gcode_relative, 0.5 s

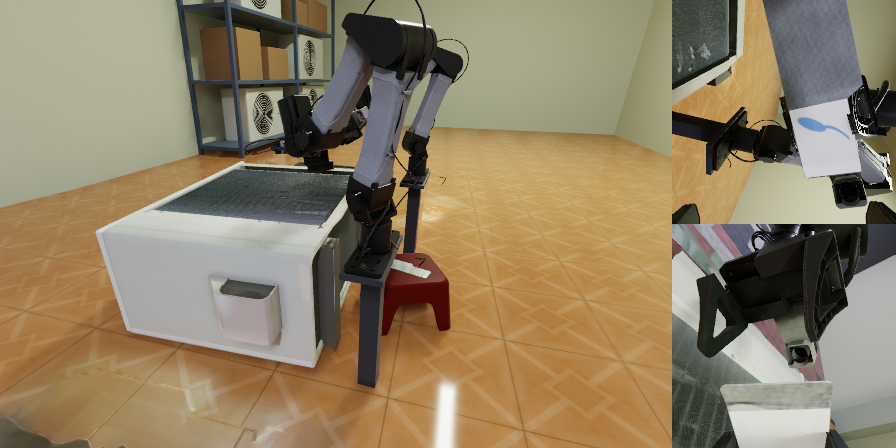R 219 -41 516, 22 96 -16, 51 2 86, 44. L 205 42 499, 1 -99 -16, 17 -15 97, 87. Camera -136 929 664, 31 -87 -39, -94 -33 0

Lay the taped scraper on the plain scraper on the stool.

T1 G91 G1 X-18.4 Y17.4 Z11.3 A2.2 B-16.3 C7.2 S33.2
T2 G91 G1 X28.2 Y5.0 Z26.5 A-5.6 B-6.1 C0.9 S87.7
